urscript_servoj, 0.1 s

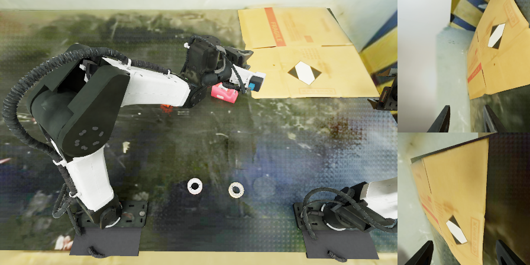R joints -39 97 58 -8 -26 66, 382 -526 103, 75 -5 -66, -65 6 -76, 75. L joints -40 112 67 36 14 82, 412 -84 191, 59 -80 -15, -22 2 -98, 40. Camera -41 54 567, 48 2 -88, 1 -100 -1
servoj([-0.6877, 1.6927, 1.0055, -0.1314, -0.4558, 1.1527]) # right
rq_move(51) # right
servoj([-0.6960, 1.9553, 1.1641, 0.6368, 0.2424, 1.4395]) # left
rq_move(148) # left

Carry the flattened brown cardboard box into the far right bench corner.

servoj([-0.6929, 1.6343, 1.0419, -0.1781, -0.4523, 1.1158]) # right
rq_move(50) # right
rq_move(146) # left
